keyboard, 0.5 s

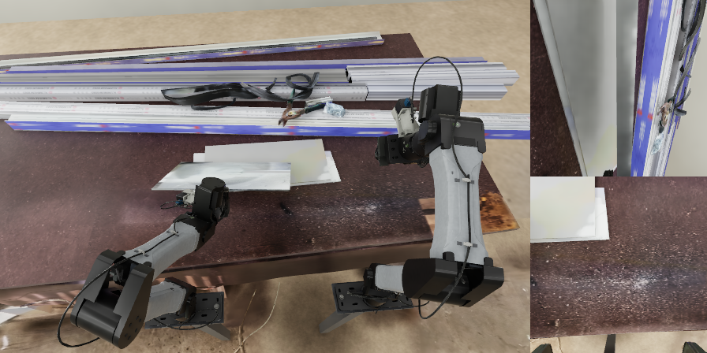R 312 601 446, -3 88 48, 100 0 6, 76. L -145 791 458, 6 58 82, -2 -82 58, 4. Camera 970, -1 84 53, 100 1 0

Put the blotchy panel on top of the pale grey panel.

L> d53 f4 w31 i2 x4
